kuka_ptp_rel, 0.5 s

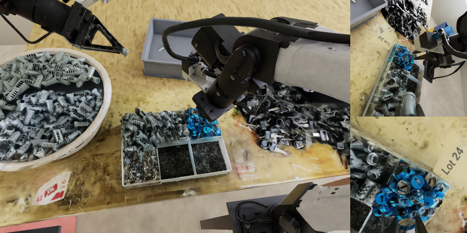R joints 30 85 64 -57 0 0, 256 -158 108, 18 11 -98, 51 -86 0, 16. L joints -17 125 123 -84 63 30, 366 39 226, -23 -86 -46, -64 -23 74, 12. Camera 19 -27 523, 49 -11 -87, -13 -99 6

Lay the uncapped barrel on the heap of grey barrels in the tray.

R: PTP_REL {A1 -0.06, A2 -0.19, A3 -0.68, A4 0.84, A5 -0.10, A6 -0.04}
R: GRIP(0.0)
L: PTP_REL {A1 0.05, A2 -0.01, A3 -0.09, A4 0.02, A5 0.23, A6 0.09}
L: GRIP(0.0)
